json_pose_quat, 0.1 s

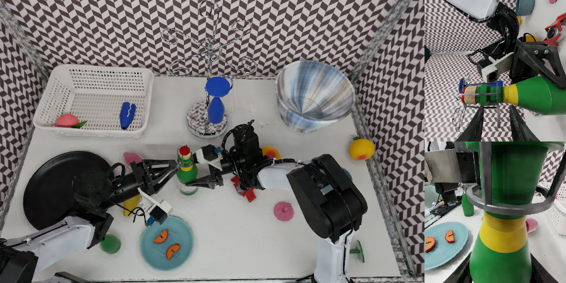R 308 41 103, -19 97 -14, 98 20 4, 61. L 286 78 187, 44 -90 -1, -1 1 -100, 34. Camera -12 4 851, 49 -4 -87, -2 -100 3
{"right": {"position": [0.308, 0.041, 0.103], "rotation": [0.497, -0.470, -0.593, -0.426], "gripper": 0.061}, "left": {"position": [0.286, 0.078, 0.187], "rotation": [0.159, -0.164, 0.693, -0.684], "gripper": 0.034}}

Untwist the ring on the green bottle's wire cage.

{"right": {"rotation": [0.497, -0.470, -0.593, -0.425], "gripper": 0.020}, "left": {"position": [0.287, 0.079, 0.185], "rotation": [0.161, -0.163, 0.692, -0.684]}}
